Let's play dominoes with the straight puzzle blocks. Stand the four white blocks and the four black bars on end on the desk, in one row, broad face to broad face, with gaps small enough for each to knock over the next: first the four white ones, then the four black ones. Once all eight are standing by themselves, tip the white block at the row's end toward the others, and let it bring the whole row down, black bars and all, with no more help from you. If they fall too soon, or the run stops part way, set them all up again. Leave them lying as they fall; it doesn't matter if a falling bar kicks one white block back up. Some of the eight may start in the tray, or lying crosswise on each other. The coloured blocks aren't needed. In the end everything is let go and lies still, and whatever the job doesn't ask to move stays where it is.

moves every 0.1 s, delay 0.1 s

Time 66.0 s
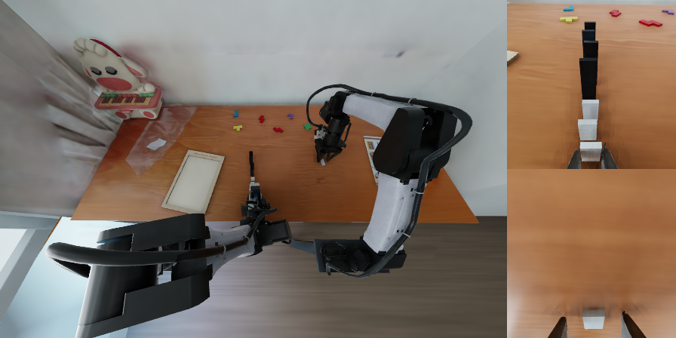C565 R570636318502594467599501510037 L495632287493530595600501507014

L499504500
L499504500
L499504500
L499504500
L499503500
R500500500500500500471 L499503500499501500538
R500500500500500500471 L499503500499501500538
R500500500500500500488 L500499501500500500524
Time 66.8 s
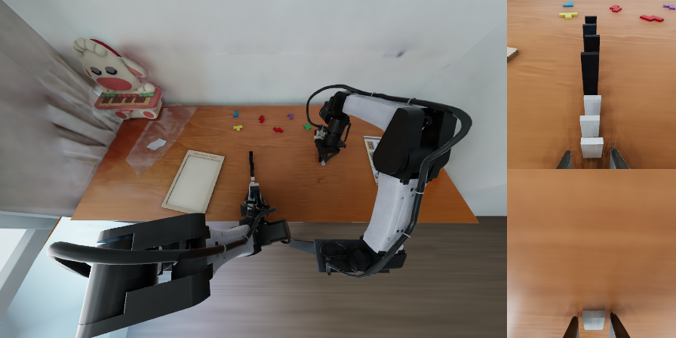C565 R570636318502594466599501510017 L494634287493533594600502506038

R500500500500500500495 L505492501502500498500
R500500500500500500495 L505492501503500498500
R500500500500500500495 L505492501503500498500
R500494500 L505487498502500498500
R500488500 L505482494502500498500
R496478498501500500490 L506473488503500497500
R493468499504501500490 L509464483503500494500
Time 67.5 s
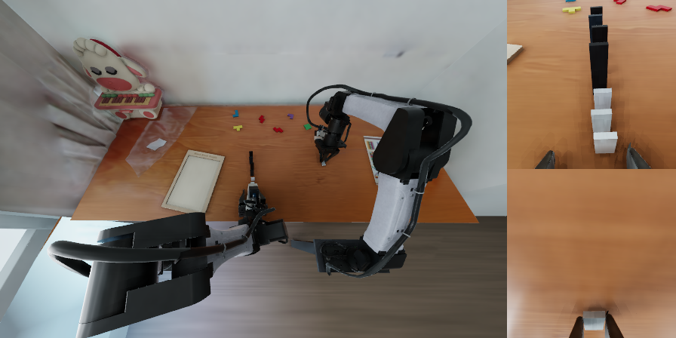C565 R570635316502593464599501510014 L492634286491534594599508507050

R481466495510501501490 L511458482503503489500
R470464491515501501490 L513453485504505484500
R472466491514501501490 L509460489504504487500
R470473488517502502490 L496470491502507493500
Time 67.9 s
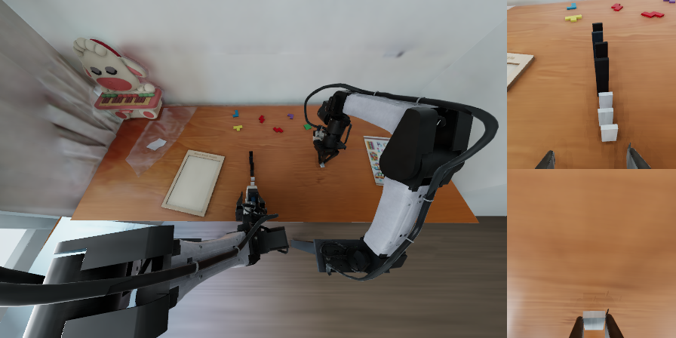C565 R565631313502595469599501512014 L491626282494535594600507504050

R469481485521503502490 L487475493500510497500
R474482484517503502490 L488477495500510499500
R470479483518503502490 L487477498499512501521
R469483485522504502490 L483481499499513502521
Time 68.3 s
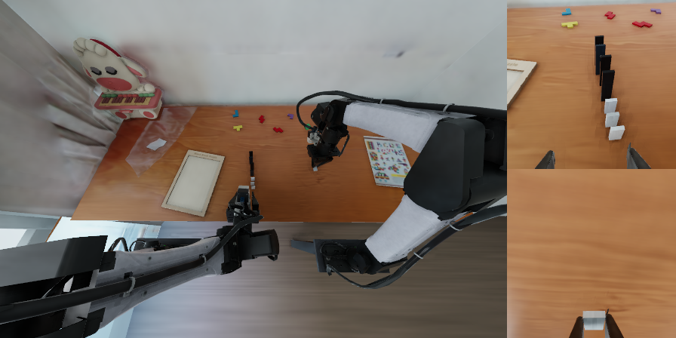C565 R556629307501599486599501513014 L487620280504536593600502495056

R474485484517504501490 L484484501499511503510
R474483483518504501490 L484484502499512503500
R473486485522505502490 L481486503499513503500
R479487486518505501490 L483487503499511502500
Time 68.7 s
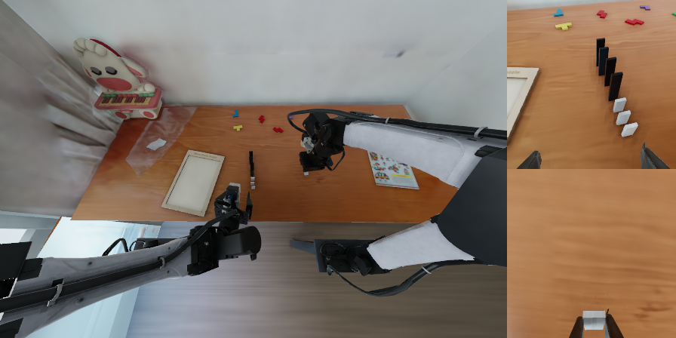C565 R545629302497600505599502514014 L479617281514539591599502484071

R478486485519506500490 L485487503499512502500
R476488487522507500490 L483489503498514502500
R480488487519506500490 L486489502499512501500
R481487489521507501490 L487488502499514501500
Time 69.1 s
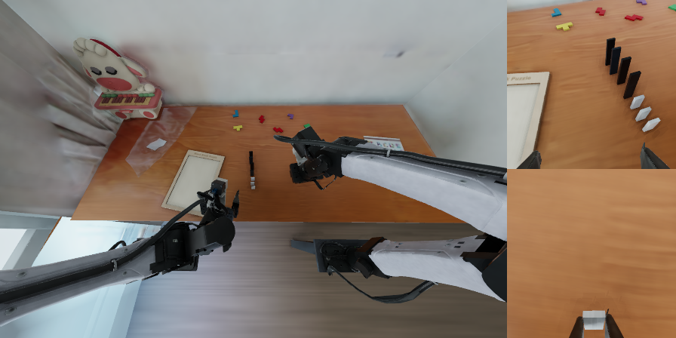C565 R535630295495597523599502515014 L471614283522542588597503474071

R478487490524508501490 L484492502498515503500
R482487490520507500490 L487492501499513501500
R482487491521508501490 L490491500499516500500
R478486493525509503490 L486492501498517501500
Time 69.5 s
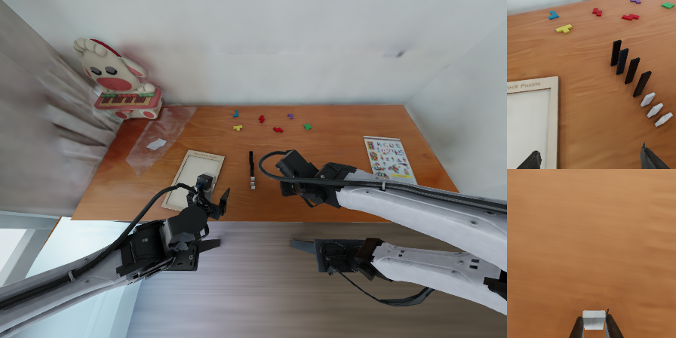C565 R525631289494591541599500515014 L463612285531545584593504464071

R482486493522507502490 L490493500498515501500
R482486494523509503490 L494489499499518499500
R477486495526509504490 L491490499498520500500
R481488496522508503490 L495485499501518498500
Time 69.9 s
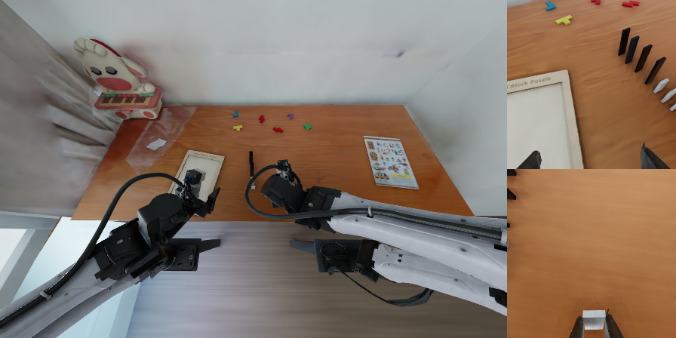C565 R516631285491582557599500515014 L454612287535550579591504458071

R482493496522509501490 L498481499502521497500
R478492498525509503490 L496477501503522497500
R479491498522507503490 L499473502504520497500
R479488504523507504490 L503468503507522497500
